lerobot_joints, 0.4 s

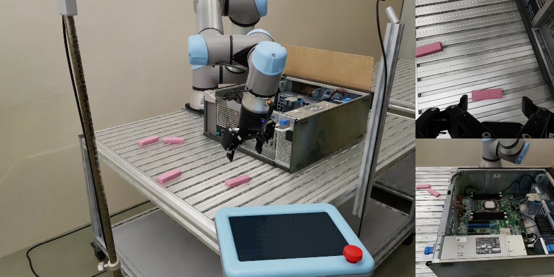R joints 50 -46 63 -90 -98 -25, 590 -365 92, -30 9 -95, 25 97 2, 88. Camera 1218 -1045 525, -70 61 -39, 66 75 0
{"j1.pos": 50.0, "j2.pos": -45.8, "j3.pos": 63.2, "j4.pos": -89.7, "j5.pos": -97.6, "j6.pos": -25.5, "grip.pos": 100}

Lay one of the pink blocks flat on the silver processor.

{"j1.pos": 50.5, "j2.pos": -43.6, "j3.pos": 65.7, "j4.pos": -94.4, "j5.pos": -100.8, "j6.pos": -30.3, "grip.pos": 100}
